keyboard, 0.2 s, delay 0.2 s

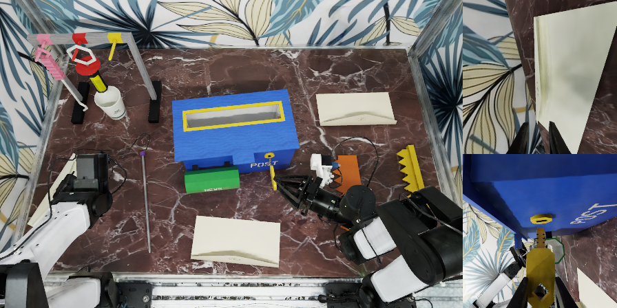R 99 746 249, -87 8 49, 4 99 -9, 29. L -424 796 242, -70 64 30, 59 77 -25, 23. Camera 867, -2 92 40, 100 2 0

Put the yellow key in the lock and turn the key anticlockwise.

R> x29 L> x1
